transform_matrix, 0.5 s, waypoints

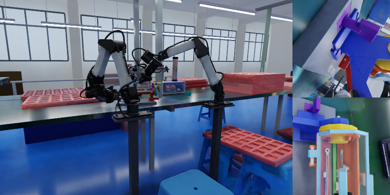R 309 131 161, 62 35 -70, 78 -23 58, 8. L 288 295 64, 38 -86 -35, 49 -14 86, 18. Camera -882 649 288, 89 -42 -18, -43 -90 0
right matrix: -0.039 0.783 0.621 0.309 0.910 -0.229 0.346 0.131 0.414 0.579 -0.703 0.161; gripper: 0.008
left matrix: 0.787 0.489 0.376 0.288 0.497 -0.141 -0.856 0.295 -0.366 0.861 -0.354 0.064; gripper: 0.018

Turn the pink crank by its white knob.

right matrix: 0.023 0.850 0.526 0.314 0.901 -0.246 0.358 0.127 0.434 0.466 -0.771 0.160; gripper: 0.000
left matrix: 0.787 0.490 0.376 0.287 0.496 -0.140 -0.857 0.295 -0.367 0.861 -0.353 0.064; gripper: 0.013
